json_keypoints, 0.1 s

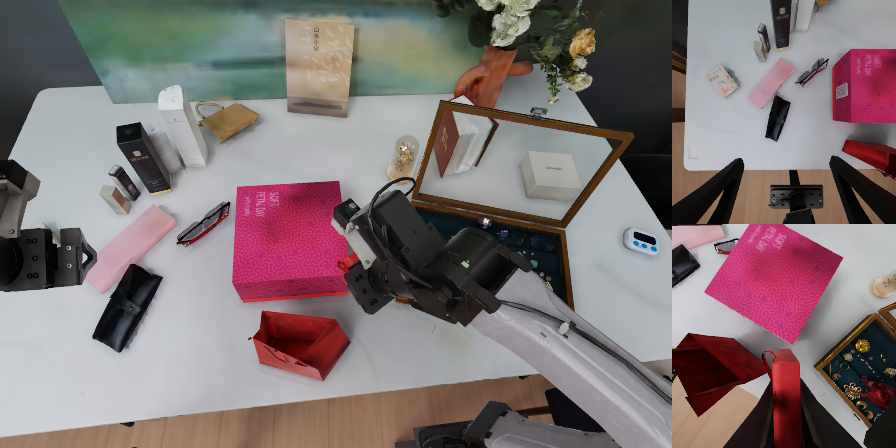R 252 -95 212, 41 25 -88, 52 -86 0, 22. L 275 324 299, 45 -1 -89, 1 -100 1, 92. Camera 22 -12 758, 51 -8 -86, -11 -99 3
{"right": {"points": [203.4, -124.9, 317.1, 241.5, -77.3, 211.7, 263.2, -113.1, 211.6]}, "left": {"points": [221.2, 324.9, 406.6, 275.5, 268.1, 300.1, 274.7, 380.1, 298.8]}}

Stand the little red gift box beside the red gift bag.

{"right": {"points": [175.0, -157.4, 319.3, 215.3, -110.8, 214.8, 234.5, -141.8, 214.7]}, "left": {"points": [221.1, 324.9, 406.7, 275.4, 268.0, 300.1, 274.6, 380.0, 298.9]}}
